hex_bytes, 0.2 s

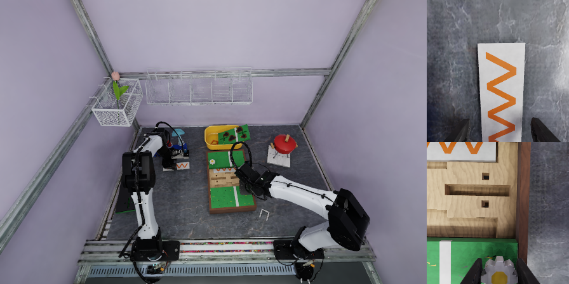R 160 797 375, -3 91 42, 100 0 8, 30. L -223 847 540, 25 97 6, 10 4 -99, 59. Camera 877, -1 77 64, 100 1 0

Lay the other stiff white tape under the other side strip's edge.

800800800800800800B4B8048017FC8008008005AE
